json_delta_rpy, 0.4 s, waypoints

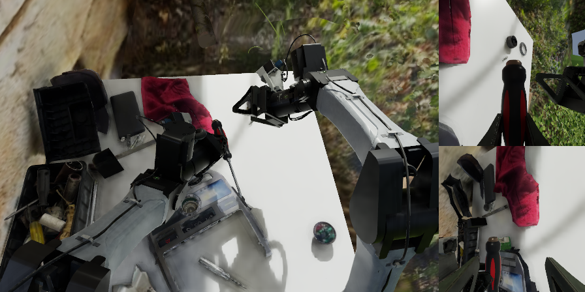R 488 -129 151, 33 70 -64, 6 -69 -72, 74. L 428 -52 132, 59 -63 -50, 7 -58 81, 25. Camera 89 9 723, 48 -8 -87, -17 -99 0

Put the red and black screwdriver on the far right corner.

{"right": {"position": {"x": -6.2, "y": 78.6, "z": -25.0}, "rotation": {"roll": 8.0, "pitch": 2.0, "yaw": 2.4}, "grip": 0.81}, "left": {"position": {"x": 0.2, "y": 0.0, "z": 0.2}, "grip": 0.00}}
